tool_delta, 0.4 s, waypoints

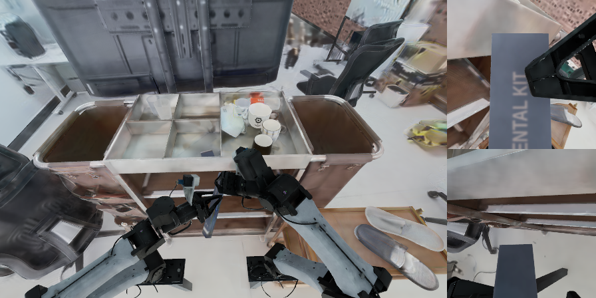R -4 526 310, -55 69 48, 82 55 15, 59. L -32 565 283, 84 10 53, 50 -53 -69, 34. Camera 958, -1 75 66, 100 2 0

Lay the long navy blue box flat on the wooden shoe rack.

R502499514499501501498 L501500500500499501466
